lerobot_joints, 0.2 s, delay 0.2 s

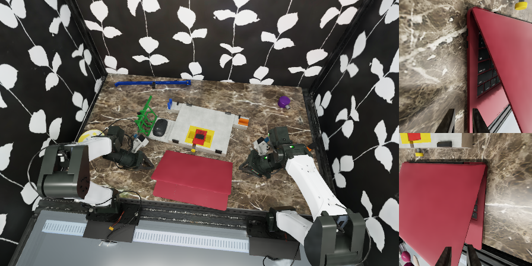R joints 10 62 43 -57 -35 25, 179 -173 133, 9 60 -80, -16 -78 -60, 16. L joints 5 81 30 -39 45 9, 191 202 43, 6 -70 -71, -8 -71 70, 17. Camera -175 -28 909, 54 4 -84, 9 -100 2
{"right_j1.pos": 10.3, "right_j2.pos": 61.8, "right_j3.pos": 43.1, "right_j4.pos": -57.3, "right_j5.pos": -34.6, "right_j6.pos": 25.0, "right_grip.pos": 17, "left_j1.pos": 5.4, "left_j2.pos": 81.1, "left_j3.pos": 30.3, "left_j4.pos": -39.1, "left_j5.pos": 44.6, "left_j6.pos": 8.7, "left_grip.pos": 18}

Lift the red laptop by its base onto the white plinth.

{"right_j1.pos": 2.5, "right_j2.pos": 59.7, "right_j3.pos": 29.1, "right_j4.pos": -51.2, "right_j5.pos": -44.0, "right_j6.pos": 12.0, "right_grip.pos": 17, "left_j1.pos": 5.4, "left_j2.pos": 81.1, "left_j3.pos": 30.3, "left_j4.pos": -39.1, "left_j5.pos": 44.6, "left_j6.pos": 8.7, "left_grip.pos": 17}
